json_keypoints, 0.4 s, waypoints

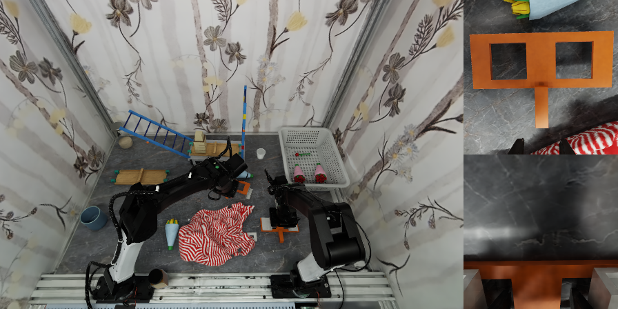R 215 -267 14, -8 -1 -100, -3 -100 1, 42. L 331 -49 102, 30 -10 -95, -36 -93 -2, 28. Camera -123 -67 891, 63 0 -77, -1 -100 0
{"right": {"points": [224.9, -266.1, 133.6, 216.0, -235.8, 13.7, 214.3, -298.3, 14.3]}, "left": {"points": [295.3, -36.5, 215.4, 322.6, -71.1, 101.2, 340.1, -25.9, 102.0]}}

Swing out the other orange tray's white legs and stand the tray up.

{"right": {"points": [226.7, -265.7, 133.9, 220.7, -233.5, 14.2, 218.7, -296.8, 14.0]}, "left": {"points": [292.9, -34.1, 234.8, 321.5, -70.1, 121.2, 338.3, -24.1, 121.4]}}
